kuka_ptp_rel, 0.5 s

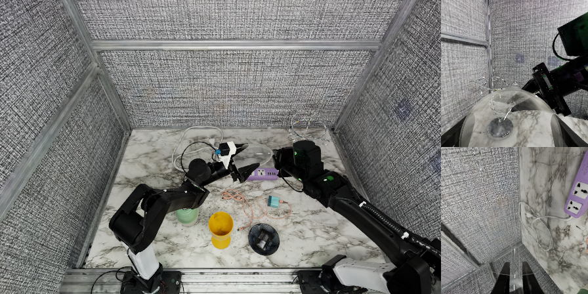R joints 28 72 59 -15 6 109, 368 -134 264, 83 31 -47, -52 9 -85, 14. L joints -34 101 49 71 35 -11, 335 -37 294, 33 -91 25, -94 -34 -1, 84. Camera -122 64 893, 64 0 -77, 0 -100 0

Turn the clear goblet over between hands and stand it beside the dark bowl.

R: PTP_REL {A1 0.41, A2 -1.60, A3 -0.04, A4 -1.78, A5 0.83, A6 0.07}
R: GRIP(37.8)
L: PTP_REL {A1 0.00, A2 0.04, A3 -0.13, A4 -0.15, A5 0.02, A6 0.08}
L: GRIP(79.0)
